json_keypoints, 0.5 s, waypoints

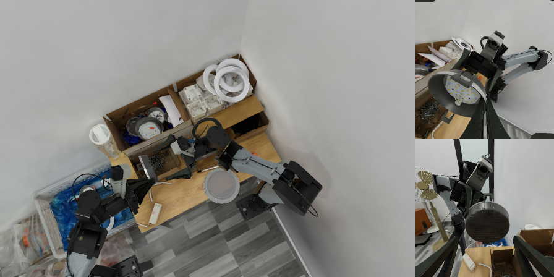R 222 -32 281, 2 100 6, 100 -2 -2, 92. L 185 22 308, 15 -97 -21, -84 -23 49, 6. Camera -43 -59 1278, 27 -13 -96, -45 -89 -1
{"right": {"points": [219.4, -151.6, 274.2, 166.2, -30.7, 282.1, 277.7, -33.0, 280.4]}, "left": {"points": [166.8, 137.7, 332.4, 174.1, 18.7, 314.1, 195.8, 24.7, 301.4]}}

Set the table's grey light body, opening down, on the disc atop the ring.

{"right": {"points": [222.9, -145.1, 274.2, 169.7, -24.1, 282.2, 281.9, -26.6, 280.2]}, "left": {"points": [166.4, 138.9, 333.4, 176.1, 20.4, 314.2, 192.9, 25.1, 304.4]}}
